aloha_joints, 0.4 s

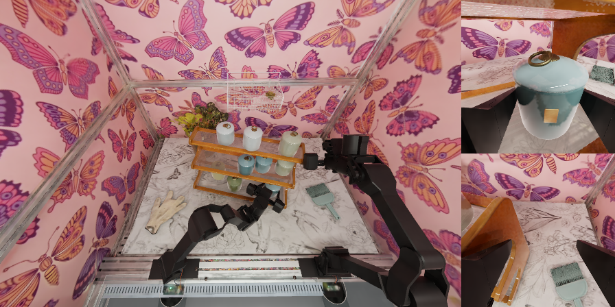R joints 1 70 73 -44 -1 -1, 353 -296 279, 76 3 -65, 4 -100 -1, 86. L joints -61 126 56 59 -24 -5, 321 -130 68, 79 -59 -18, -60 -80 -1, 75. Camera -48 69 800, 63 0 -77, -1 -100 -1
[-1.064, 2.207, 0.969, 1.035, -0.417, -0.079, 0.87, 0.014, 1.226, 1.281, -0.768, -0.025, -0.012, 1.00]

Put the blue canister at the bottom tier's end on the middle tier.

[-1.066, 2.187, 0.968, 1.036, -0.422, -0.084, 0.70, 0.014, 1.226, 1.281, -0.768, -0.025, -0.012, 1.00]
